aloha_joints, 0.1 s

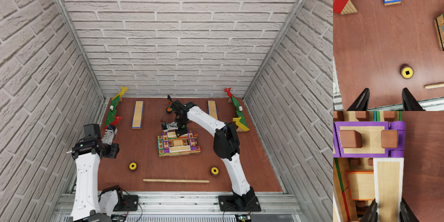R joints 36 133 119 -71 -8 -60, 370 -9 80, -3 17 -98, 99 11 -1, 31. L joints 16 56 55 -67 11 24, 211 334 186, 41 -7 -91, -17 -99 0, 45. Camera -118 65 903, 63 0 -78, 0 -100 0
[0.284, 0.969, 0.968, -1.166, 0.186, 0.425, 0.48, 0.623, 2.316, 2.082, -1.244, -0.144, -1.051, 0.33]

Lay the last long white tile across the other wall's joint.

[0.284, 0.969, 0.968, -1.166, 0.186, 0.425, 0.48, 0.623, 2.315, 2.076, -1.240, -0.132, -1.050, 0.00]
